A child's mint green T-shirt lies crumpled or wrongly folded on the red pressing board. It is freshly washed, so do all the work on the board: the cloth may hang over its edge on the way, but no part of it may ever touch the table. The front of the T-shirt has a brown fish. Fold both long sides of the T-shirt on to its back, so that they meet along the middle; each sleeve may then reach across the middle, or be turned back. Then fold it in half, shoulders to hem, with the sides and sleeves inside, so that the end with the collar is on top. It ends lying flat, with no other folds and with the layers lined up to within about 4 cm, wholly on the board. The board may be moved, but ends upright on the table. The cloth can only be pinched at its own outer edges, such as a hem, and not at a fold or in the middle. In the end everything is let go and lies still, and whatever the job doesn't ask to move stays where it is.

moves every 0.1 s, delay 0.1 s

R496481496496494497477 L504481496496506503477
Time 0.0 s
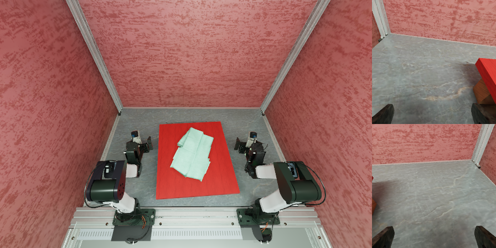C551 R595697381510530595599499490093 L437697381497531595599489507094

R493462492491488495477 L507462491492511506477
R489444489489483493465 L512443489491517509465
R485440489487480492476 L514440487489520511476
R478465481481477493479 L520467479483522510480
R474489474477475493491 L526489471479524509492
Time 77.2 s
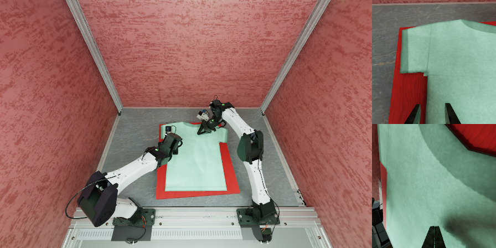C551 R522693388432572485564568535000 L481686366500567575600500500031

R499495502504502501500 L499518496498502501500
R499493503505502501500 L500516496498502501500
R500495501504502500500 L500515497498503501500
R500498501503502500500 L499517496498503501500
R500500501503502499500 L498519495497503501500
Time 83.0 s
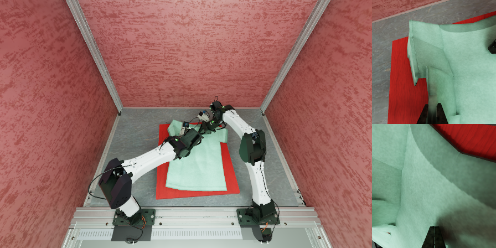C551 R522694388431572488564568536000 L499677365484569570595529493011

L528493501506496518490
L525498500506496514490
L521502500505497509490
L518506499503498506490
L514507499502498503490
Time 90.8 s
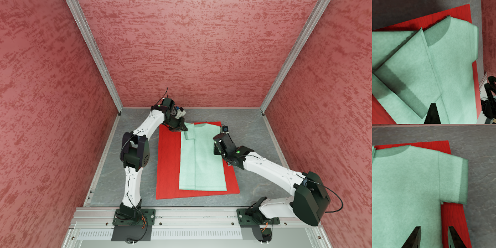C551 R551684365501567574600500499031 L505685388572570502568431475000

L506496497497504493500
L506495499498503493500
L506497500499503494500
L505498500499502494500
L504499501499502495500
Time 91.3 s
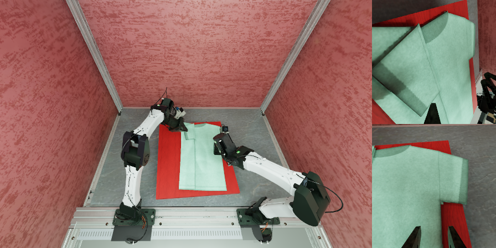C551 R551684365501567574600500499031 L506684387574567499565428475000

L502499501499501497500
L501500502
hold
hold
hold
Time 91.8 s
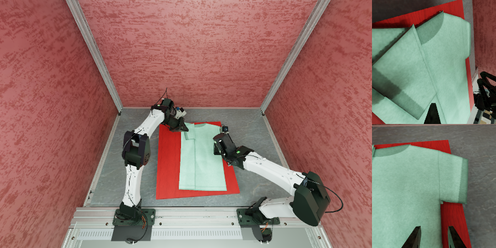C551 R551684365501568574600499499031 L506684388576565497562426475000

hold
hold
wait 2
R501510501 L500506501
R501516501 L501512501
R502521501 L501516502
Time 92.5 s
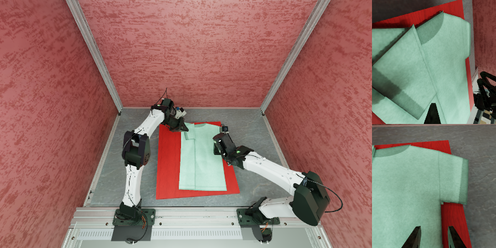C551 R551684365501567574600500499031 L506684388576565497562426475000

R503520499 L501516501
R503518499 L501517501
R502515500 L501516501
R502516500 L501517500
R503517500 L501517500
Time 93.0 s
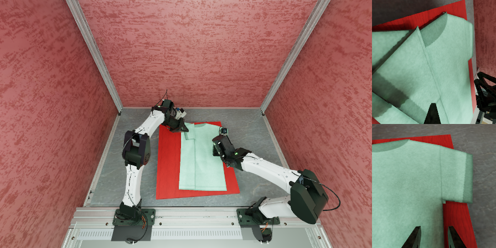C551 R551689365501568574600500499031 L507687388576565498562426474000

R504517500 L501517500500500500500
R504516500 L501517500
R505515499 L501515499
R505512499 L502511500
R504510499 L502509500
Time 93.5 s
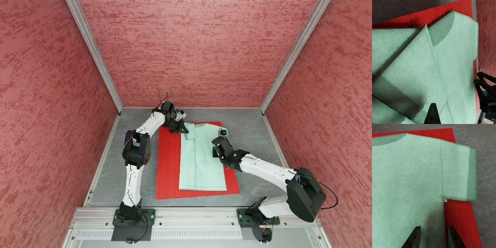C551 R551693365501568574600500499031 L507690389576564498562426474000

R504508499 L501508499
R504508499 L501509498
R505509498 L501509498
R505509498 L501509498
R504507498 L501507498
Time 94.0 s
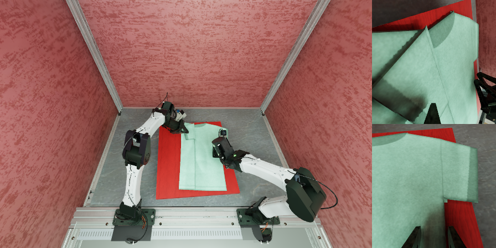C551 R551694365501568574600500499031 L507691389576564498562426474000

R502504499 L501505498
R501502500 L501502499
R501502499
R501502499
R501502499
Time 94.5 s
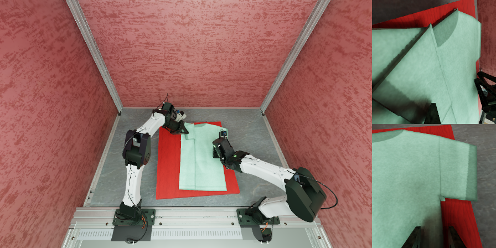C551 R552694366501567574600500499031 L507692389576564498562426474000

R501501499
R501501499
R500501499
R500501499
hold
hold
R501501499
R500501499
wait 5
R501501498500500499469 L500502499
R502502497500500499469 L501503498
R501502497500500500487 L501503498
R501502498500500500489 L500503499
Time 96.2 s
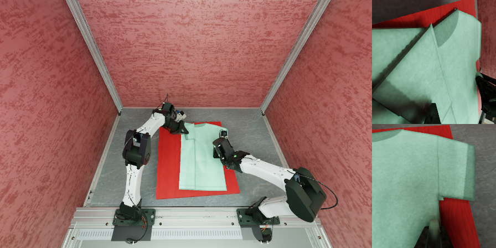C551 R552694366502567574600499499012 L507692389577564498562426474000

R501502498500500500489 L499503499
R501502498500500500489 L499502499
R501502498 L499502499
R501502498 L499502499
R501502498 L499502499
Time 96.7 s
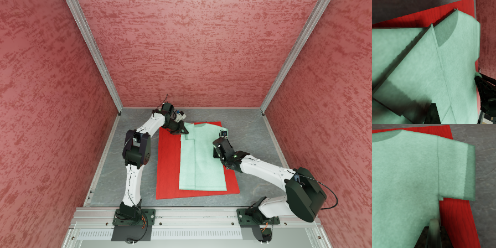C551 R552694366501567574600500499012 L507692389577563498561425475000

R501502498 L499502499
R501502498 L499502499
R501502498 L499502499
R501502498 L499502499
R501502498 L499502499
R501502498 L499502499
R501502498 L499502499
R501501498 L499502499
R497485499 L499502499
R493469500499501498490 L499502499
R485456501499501496490 L499502499
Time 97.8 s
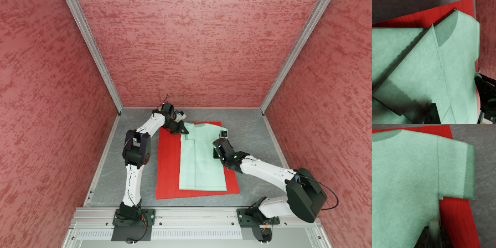C551 R552694364503569572600497499012 L507692389578563498561425475000

R479446504502501495490 L499502499
R473445508505502492490 L499502499
R471452509505503488490 L499502499
R468463509504503483490 L499502499
R467469509505504480490 L499502499
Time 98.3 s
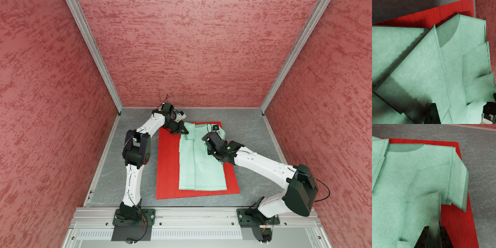C551 R540679364511570571598482503012 L507692389578563498560425475000

R466478508505504479490 L499502499
R466484507505504479490 L499502499
R468494506505504482490 L499502499
R473500505505503486490 L499501499
R479503504504503490490 L499502499
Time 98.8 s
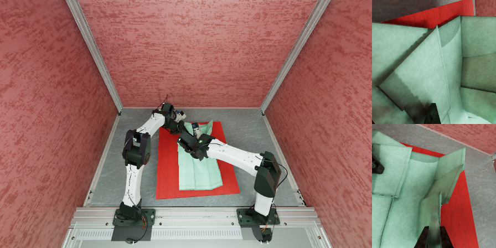C551 R525677365530562573589455502012 L507692389578563498560424474000

R482506503502503494490 L499502499
R482509504501503497490 L499502499
R484509504502502499490 L499502499
R486502505504502501490 L499501499
R487496507505502502490 L499502499
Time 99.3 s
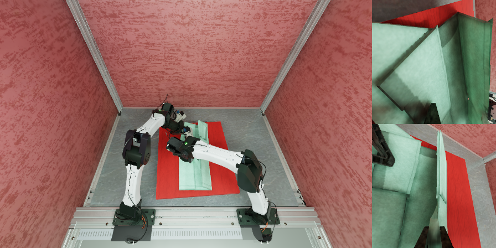C551 R520683364537560571584445502012 L507692389578563498560424474000

R485495508505502503490 L499502499
R485497508505502503490 L499502499
R485498507505501502490 L499501499
R486498507505501503490 L499502499
R488497507505501504490 L499501499
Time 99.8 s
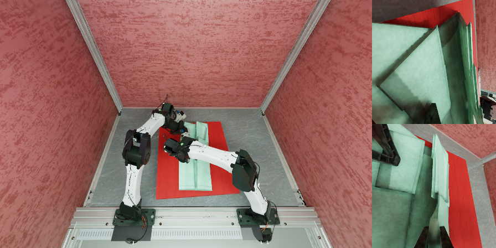C551 R518683364539558571582443502012 L507692389578563498560424474000

R490496507505502505490 L499501499
R490496507505502506490 L499501499
R490496507505501506490 L499502499
R490496507505501506490 L499502499
R491496507504501505490 L499501499
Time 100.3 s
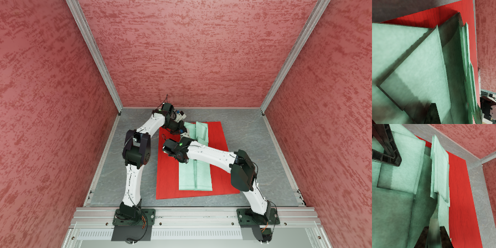C551 R517683365539558572582443501012 L507692389578563498560424474000

R492496506504501504490 L499501499
R495497504503500502490 L499501499
R499498502 L499501499
R500498501 L499502499
L499502499
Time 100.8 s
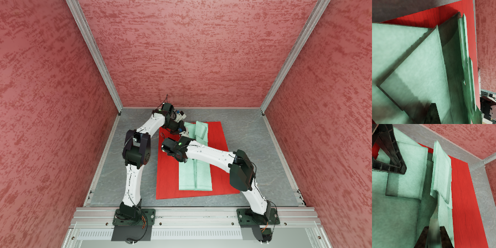C551 R515683366537557573585447498012 L507692389578563498560424474000

R502499500 L499502499
R502499499 L499501499
R502499499 L499501499
R502499499 L499501499
R502499499 L499501499
R502499499 L499502499
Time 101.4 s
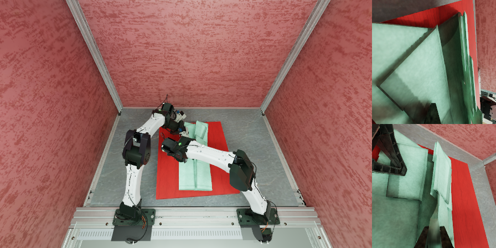C551 R515683366537557573585447498012 L507692389578563498560424474000

L499501499
L499501499
L499501499
L499501499
L499501499
L499501499
L499502499
L499502499
R500499499499500501514 L499498499
R500499500499500501507 L499495499
R500499500500500501505 L499492499
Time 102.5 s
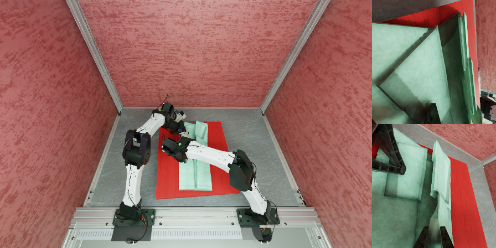C551 R515683366538556573584445499021 L507692389578563498560424474000

R500499500500500501515 L499489500
R500499500500500501517 L499486500
R499498500500500501509 L499484500
R499498500 L499484500
R499498500 L499485501
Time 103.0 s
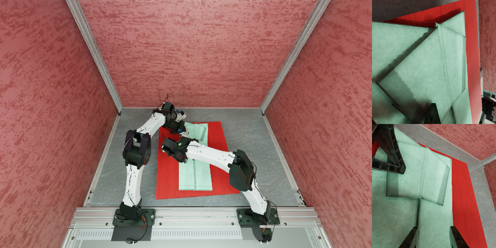C551 R515683366538557573584445499035 L507692388575566498563427475000

R499498500 L500485501
R499498500 L500485501
L501485502
L501485502
L501486502
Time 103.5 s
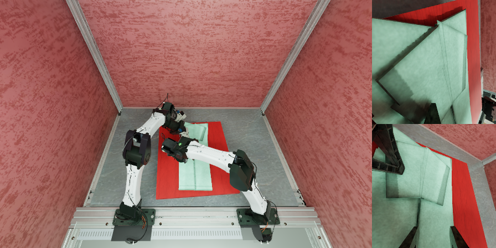C551 R515683366538557573584445499035 L506692388574567497564427477000

L502487503502500497500
L502489504503500497500
L503490503503500497500
L503492502502500497500
L503492502502500497500
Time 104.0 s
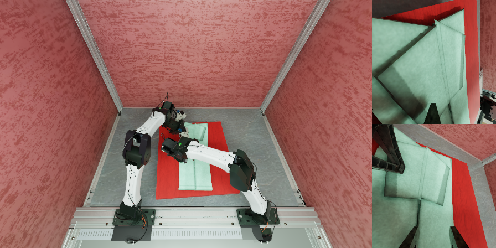C551 R515683366538557573584446499035 L506691388575566497564427476000

L502493501502500498500
L502493501
L501495500
L500498500
hold
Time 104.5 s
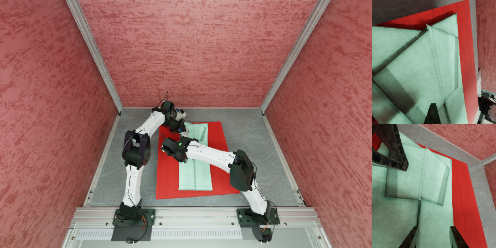C551 R515683366538557573584446499035 L507688388576565499563426474000

L500503499
L500503499
L499503500
L499503500
L500503499
L500503499
L500503499
L499503500
R498492496494496499500 L495497500
R496483492489492498500 L490491500
R498479493485488498500 L488487501
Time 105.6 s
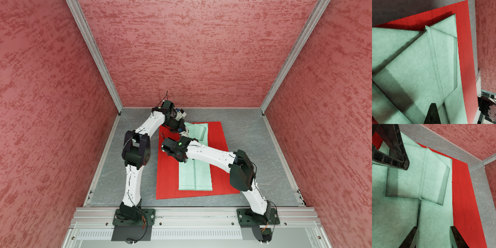C551 R514681366536559572584446502035 L507688388576565498563426475000

R502480494482485498500 L485483504
R510489501480483500500 L485485507
R514496509479482501500 L486491506
R517503517479481503500 L488498506
R515508519479480504500 L488504507497502500500
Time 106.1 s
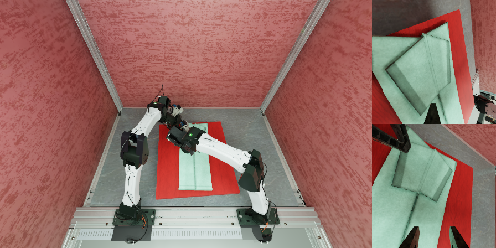C551 R519672366522574563584452527035 L502679391576565502562427473000

R511512518479478506500 L488510508496502500500
R508512517479477507500 L487512508495502501500
R508511516479477508500 L488510507496502501500
R507509516480477509500 L488508507496502501500
R506504516481477510500 L489508506496502500500
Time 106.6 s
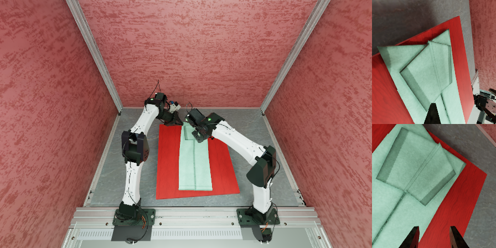C551 R528672375504589546580469552035 L498678395576565501563427473000

R505506516481476509500 L488508507496502500500
R503514515482476508500 L490511506499504500514
R502524513483476507500 L492512505501506501506
R499529510488477506500 L496513503506509501500
R494526510493478508500 L499514503511511501500
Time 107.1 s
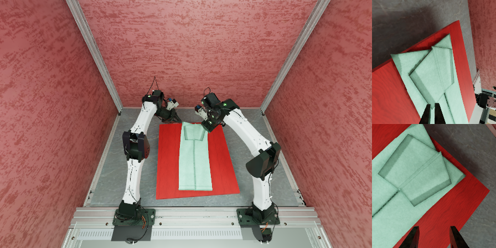C551 R534669382486594532569486571035 L495677399576564502561428467002

R491523513499479509500 L501515503515513501506
R490523516502480511500 L503515505518514500506
R491518519505481512500 L504508507522515500506
R491509521508481514500 L505503508525516500500
R490501522511481515500 L505498508526516499505
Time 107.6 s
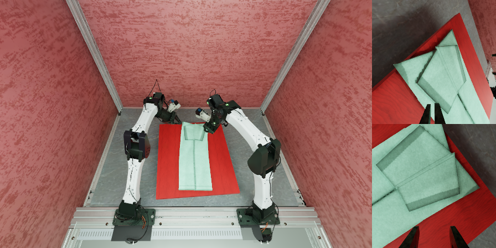C551 R534677386472593526556493583035 L495683400576565502555436447009

R489500521511481515500 L505495508527516499500
R490501520511481515500 L506494507527517499500
R490504520510481515500 L507494507528517499500
R491505519510482515500 L508495506528517499506
R491505519510482515500 L509495505527517499506
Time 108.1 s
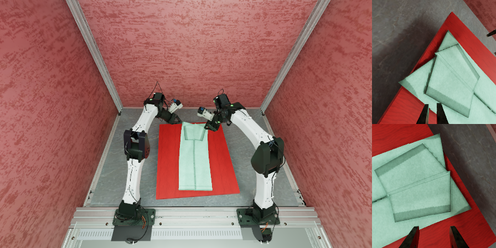C551 R534678393455585529542491590035 L496684403577563506544454423015

R491507518510481514500 L510494506527517499506
R491509518510481514500 L510493506527517499500
R491514518509481514500 L509494505527517499505
R492521517507481513500 L509495504527518499500
R492526517506481513500 L509494505527518498505
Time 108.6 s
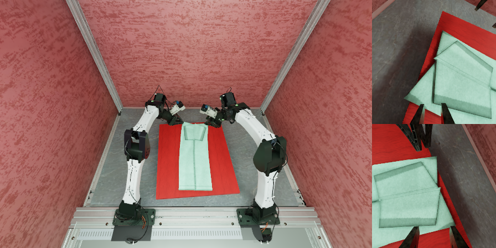C551 R533675399439573530527484595035 L498685405578561509528478406023

R493526517505481513500 L510493505527518498500
R493522516506482513500 L510495504525517498500
R493516515506483512500 L509497503522515499500
R493511513507485512500 L508499502519513499500
R494509512507486511500 L508500502517512499506
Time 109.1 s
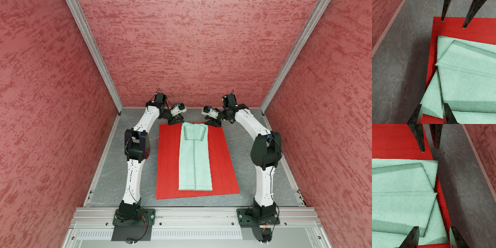C551 R533681404427565523514481597035 L500684407580558512511505401026

R495511510505487511500 L507501501516511499506
R496513511505488510500 L508500501515511499500
R497515509503489509500 L507501500513510499500
R497514506502491507500 L507499500509508499500
R497513503501493506500 L506500499506505498500
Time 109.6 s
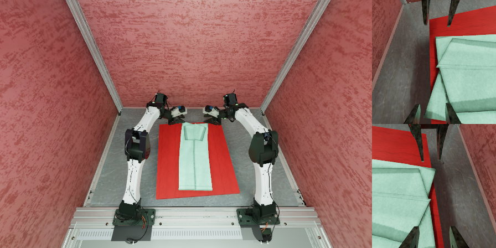C551 R532681407421558520506475597035 L500685408582556513502520402032

R498513501499495505500 L505500499503504499500
R499514501498496505500 L505501499502503499500
R499514501498497504500 L504500498501503499500
R500513502498497503500 L504501498
R500509501 L503501499
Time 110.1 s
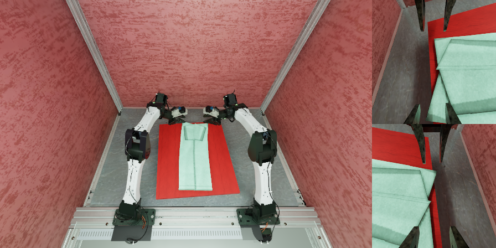C551 R532683407418555517503475597035 L501684407582555513499524403032

R499504500 L501502500
L500503500
R499497500 L499506500
R500497500 L499508500
R500497500 L499508500
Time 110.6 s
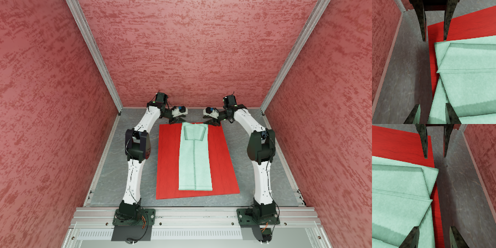C551 R532685407417554515502476597035 L502683407583555512498524403032

R500498500 L499505500
R500497501 L499502500
R500497501
R500498500
hold
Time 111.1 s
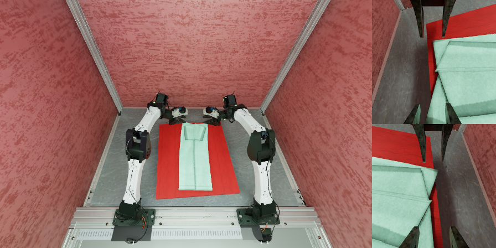C551 R532684408417554515502475597035 L502685407583555511498523403032

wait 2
R502508500500502500500 L501507503500501500500
R503514501500503500500 L502512505500502500500
R504517501499504500500 L503515507501503500500
R503506502501504500500 L502512504
R503500504502504500500 L502507503
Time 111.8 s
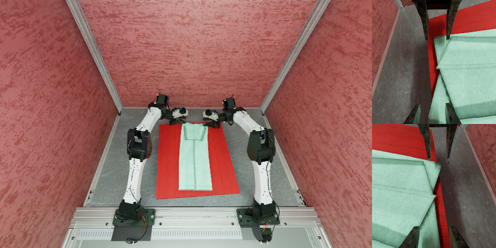C551 R532691407417554515503478597035 L502690409583555510497522403032

R504498504503505500500 L502503503502502499500
R504499504502505499500 L502504504502503499500
R505499503502505499500 L503506505501503499500
R505502504502505499500 L503508504
R506504503501505498500 L502507502500503500500
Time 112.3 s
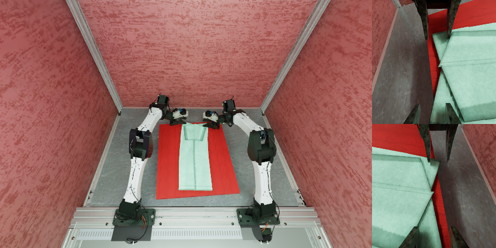C551 R532692408417553518506476597035 L503692411583555509495524403032

R506504502500505498500 L501503500
R506504502500504497500 L501502500
R506504501499504497500 L500503498
R506504501499504497500 L500503499
R506504501499504497500 L500503499
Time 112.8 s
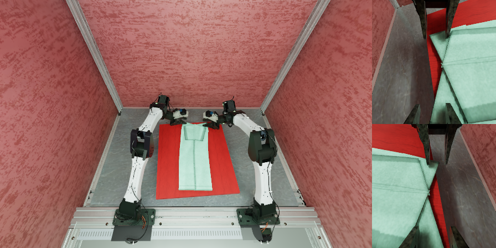C551 R532692408417552519507475597035 L503692411583555507493524403032

R506504501499504497500 L500503500
R506504501499503497500 L500502500
R505504501499502497500 L500502500
R504503501 L500502500
R504503500 L500502500
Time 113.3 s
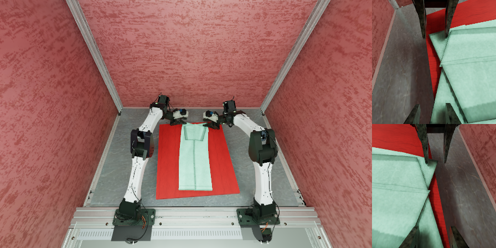C551 R532692408418553521508475596035 L503692411584555507492524403032

R503503500 L500502500
R503503500 L500502500
R502502500 L500502500
R502502501 L500502500
R502502501 L500502500
R501501501
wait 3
